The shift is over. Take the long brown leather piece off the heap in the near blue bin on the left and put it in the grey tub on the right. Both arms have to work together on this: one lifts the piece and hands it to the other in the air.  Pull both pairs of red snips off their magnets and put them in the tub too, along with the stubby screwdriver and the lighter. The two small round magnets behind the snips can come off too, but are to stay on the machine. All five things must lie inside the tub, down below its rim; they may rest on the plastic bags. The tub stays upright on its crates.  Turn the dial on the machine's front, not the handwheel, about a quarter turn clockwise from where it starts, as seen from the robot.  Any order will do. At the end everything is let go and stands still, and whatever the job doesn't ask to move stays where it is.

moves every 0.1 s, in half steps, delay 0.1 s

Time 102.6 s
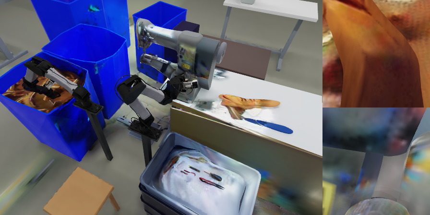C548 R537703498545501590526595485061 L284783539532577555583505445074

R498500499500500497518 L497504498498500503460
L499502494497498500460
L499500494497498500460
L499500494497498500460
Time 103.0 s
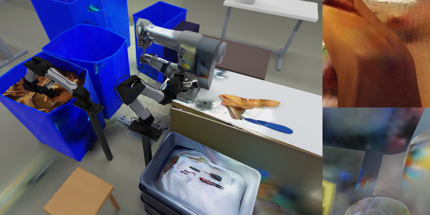C548 R537703497545502590526595485079 L284783540531577556583507444064

L499500494
R489500481 L499470494
R481500463500500497500 L501440496
R472500448 L504412495
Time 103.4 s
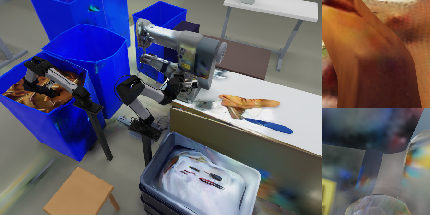C548 R536702496545501589527595486079 L284783540531577556583507444064

R478506456497498500500 L502406497
R471516465488494506500 L510382500
R465528470480492513500 L523362503
R458530466476492515500 L540352503496498492490
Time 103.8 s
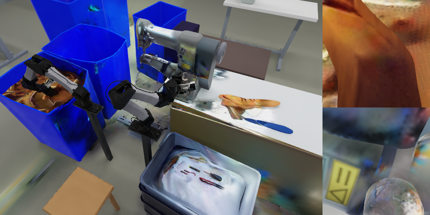C548 R532699489545500589530594485079 L281777540527578556582512444064

R467530474479492514500 L547372501494498488490
R472534481475492519500 L557376498494498485490
R474528485475492519500 L565378494493496482490
R471512482475492516500 L573368493492496481490
